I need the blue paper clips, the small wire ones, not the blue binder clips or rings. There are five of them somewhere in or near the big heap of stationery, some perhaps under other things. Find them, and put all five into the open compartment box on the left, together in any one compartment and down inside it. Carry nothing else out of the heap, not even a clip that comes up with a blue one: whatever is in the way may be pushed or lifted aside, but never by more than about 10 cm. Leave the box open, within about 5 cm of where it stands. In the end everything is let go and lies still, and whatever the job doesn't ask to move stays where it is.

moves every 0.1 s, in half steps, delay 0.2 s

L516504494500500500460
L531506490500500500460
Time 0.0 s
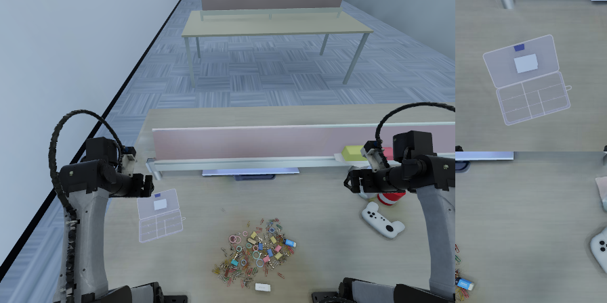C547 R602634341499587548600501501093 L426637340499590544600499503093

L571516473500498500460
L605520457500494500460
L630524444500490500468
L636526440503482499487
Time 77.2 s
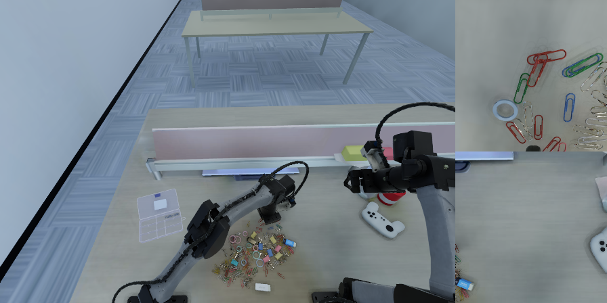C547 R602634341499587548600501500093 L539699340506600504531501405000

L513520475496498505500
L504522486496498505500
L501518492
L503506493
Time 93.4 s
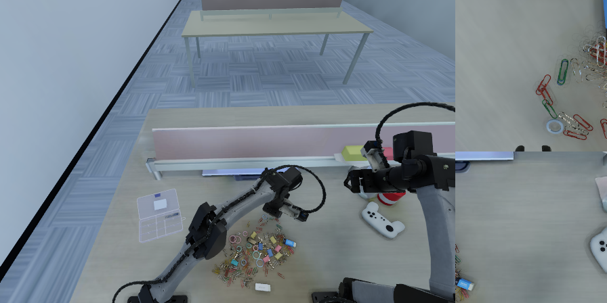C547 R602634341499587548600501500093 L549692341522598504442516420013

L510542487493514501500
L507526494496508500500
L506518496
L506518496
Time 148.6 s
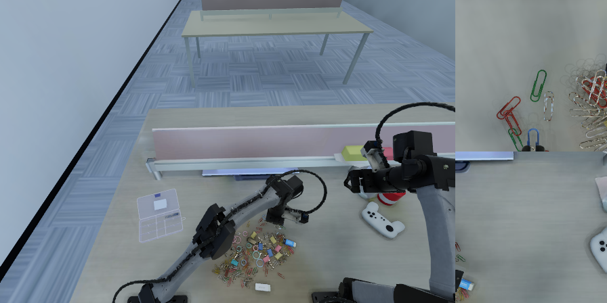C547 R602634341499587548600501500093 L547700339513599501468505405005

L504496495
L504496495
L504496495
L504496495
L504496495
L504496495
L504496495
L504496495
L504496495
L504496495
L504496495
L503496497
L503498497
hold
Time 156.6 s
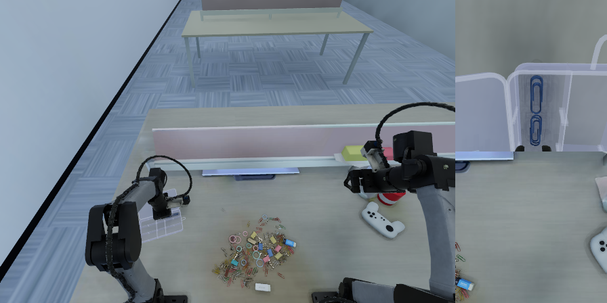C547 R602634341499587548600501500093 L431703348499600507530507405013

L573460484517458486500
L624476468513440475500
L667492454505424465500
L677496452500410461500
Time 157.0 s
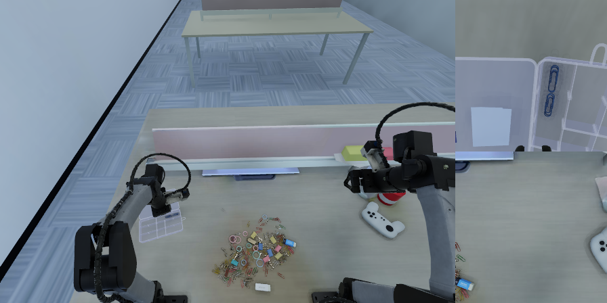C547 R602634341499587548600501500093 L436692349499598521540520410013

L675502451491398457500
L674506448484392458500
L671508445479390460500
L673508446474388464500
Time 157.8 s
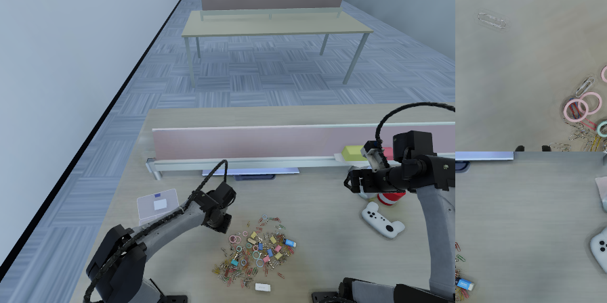C547 R602634341499587548600501500093 L494691330514598515593492464013

L513548486479446508500
L504526495489466506500
L504508500495482502500
L506504501497490501500
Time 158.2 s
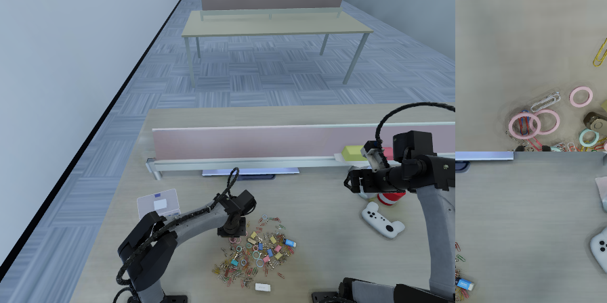C547 R602634341499587548600501500093 L503700326509599506600491500013

L506506501497494501500
L506506501
L504506500
L504506500
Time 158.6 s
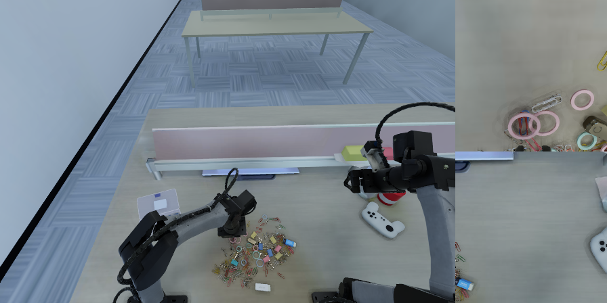C547 R602634341499587548600501500093 L503699326509599506600490503013

L506506501
L506506501
L506506501
L506506501
L506506501
L504508500
L501508498
L497506497
L499504497
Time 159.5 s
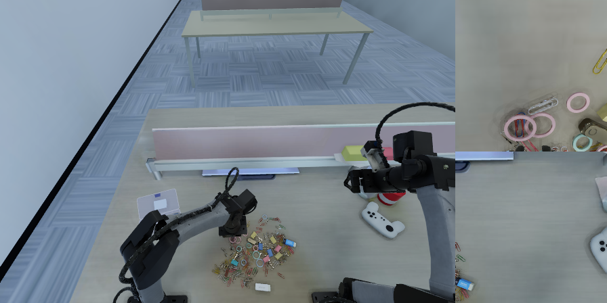C547 R602634341499587548600501500093 L504700326509599506599490504013

L499504497
L499504497
L499502497
L499504497
L498504499
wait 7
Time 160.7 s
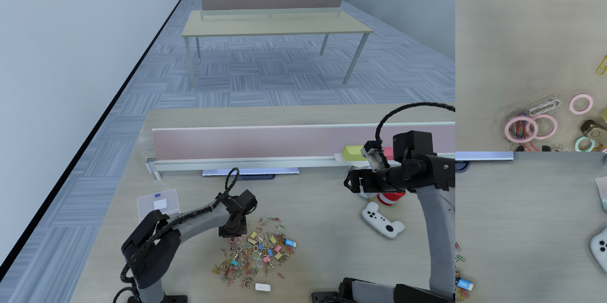C547 R602634341499587548600501500093 L504700326509599506599491504013

hold
L499508497498500504525
L498516499496500505525
L496520498495500506514
L496520498495500506500
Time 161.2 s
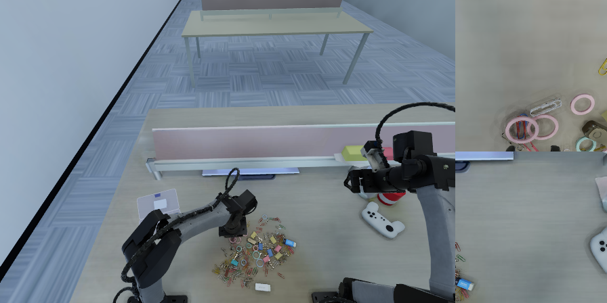C547 R602634341499587548600501500093 L504701326508600505600492505037

L496516498496500505500
L498516499496500505500
L496516498496500505500
L498510499
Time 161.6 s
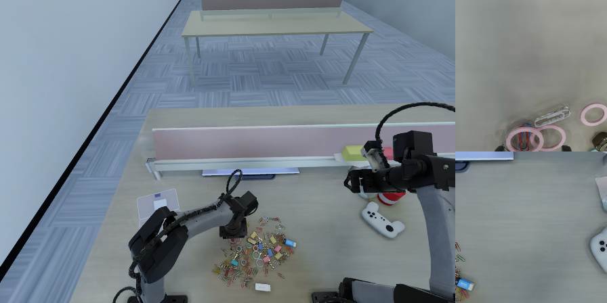C547 R602634341499587548600501500093 L503704326505600502600495505038

L499504497
hold
hold
hold
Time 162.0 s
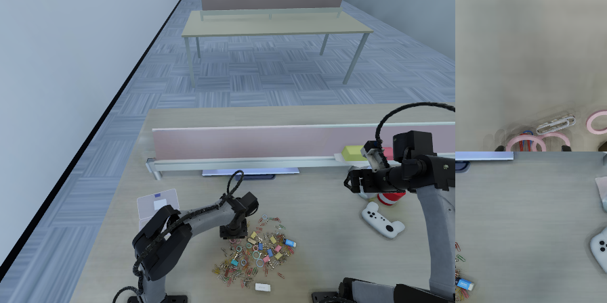C547 R602634341499587548600501500093 L503706325503600501600497505038

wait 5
L498506499
L496512498498500504500
L495516496
L495518496498500505500
L496512498
L496508498
L498504499
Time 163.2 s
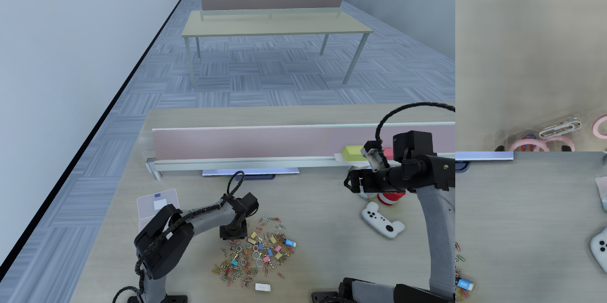C547 R602634341499587548600501500093 L503707325502600499600498505038

hold
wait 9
L497502501500500500483
L498502499500500500483
L498502499500500500491
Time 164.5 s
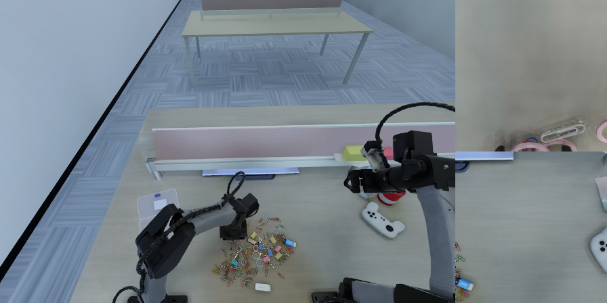C547 R602634341499587548600501500093 L503708325501600499600499505035

L498502499500500500495
L498502499500500500495
L498502499500500500495
L501488503502500496505
L505476504505500494500
L509450509511500485500
L516424514518500480500
L516410533521500477500
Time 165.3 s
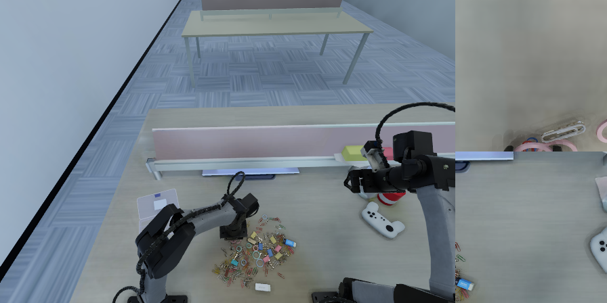C547 R602634341499587548600501500093 L503708325501600499600499505027

L515412550521500479500
L506464564508500492500
L497508575498502505500
L488552552487502514500
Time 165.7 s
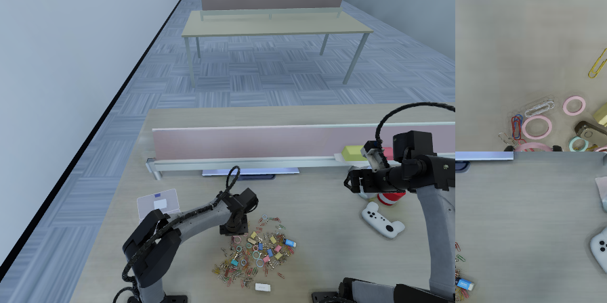C547 R602634341499587548600501500093 L505698329510599507599490505027

L480578520480504520500
L482552496485506513500
L493514501493504506500
L499490508
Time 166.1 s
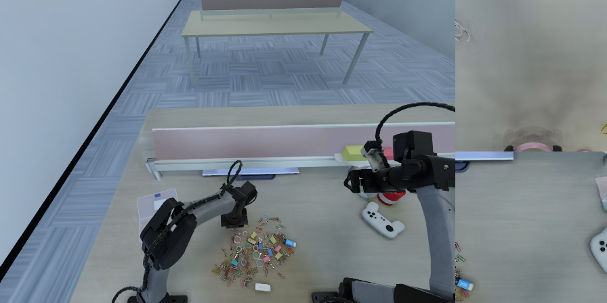C547 R602634341499587548600501500093 L503708335501600500600499506027

L500488509
L500488509
L500488509
L500490509
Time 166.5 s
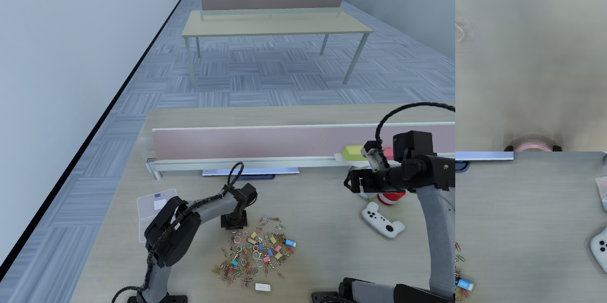C547 R602634341499587548600501500093 L503708335501600499600499505027

L499490508
L499490508
L499490508
L499490508
L499490506
L499492506
L500494504
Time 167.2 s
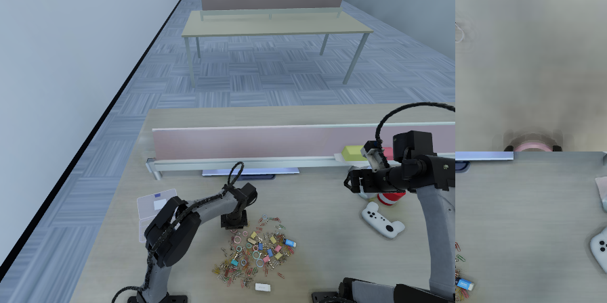C547 R602634341499587548600501500093 L503708335501600500600499505027

L498494504
L500494504
L500496504
L500496504
L500496504
L500496504
L500496504
L500496504
L500496504
L501496503
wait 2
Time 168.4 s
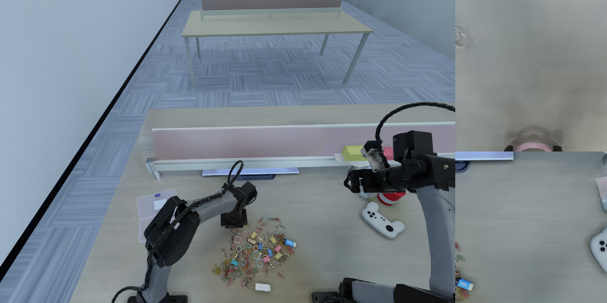C547 R602634341499587548600501500093 L503707336501600500600499505027

hold
L501500498501500498514
L501500498501500498510
L500500500501500498505
hold
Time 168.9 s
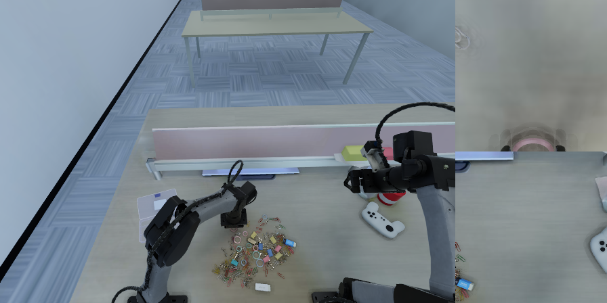C547 R602634341499587548600501500093 L503707336501600500600499505038

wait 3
L506462505509500491500
L512426512517500481500
L512424488517502481500
L511438461514502482500
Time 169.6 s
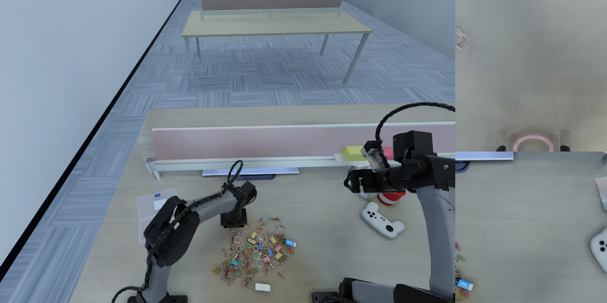C547 R602634341499587548600501500093 L503705337503600502600497505037

L504468436508504488500
L507490424503504493500
L509512445499502497500
L507524470495498502500
